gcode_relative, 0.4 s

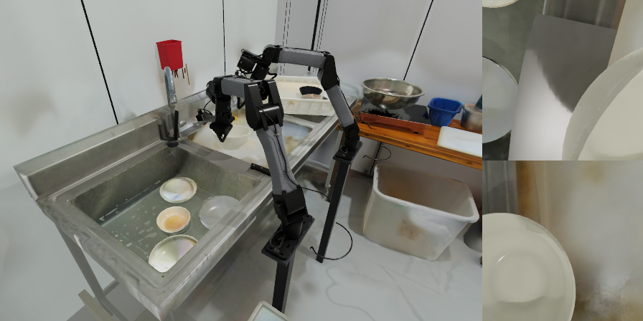R 436 -60 279, 39 18 -90, -2 -98 -20, 62. L 421 115 191, 16 -10 -98, 20 -97 13, 7. Camera -193 848 707, 48 -68 -55, -82 -58 0

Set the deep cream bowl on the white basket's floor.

T1 G91 G1 X0.3 Y0.0 Z-0.5 A0.0 B0.0 C0.0 S62.0
T2 G91 G1 X0.6 Y0.4 Z-1.3 A0.1 B0.2 C0.2 S0.0
